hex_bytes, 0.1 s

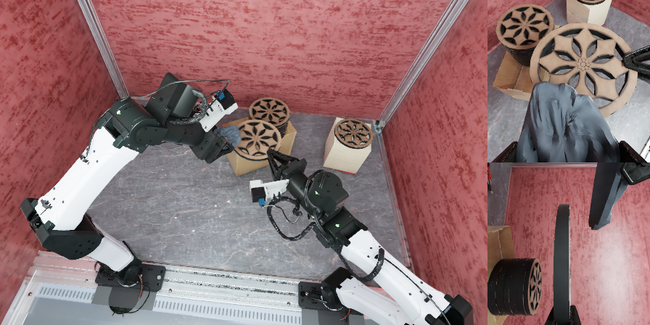R 88 577 418, -57 -1 82, 0 -100 -1, 9. L -41 527 428, 59 70 41, 57 0 -82, 74. Camera 904, 2 83 56, 100 -3 0

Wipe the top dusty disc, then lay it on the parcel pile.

800800800800800800FFF8247FE8B1800800800AA0
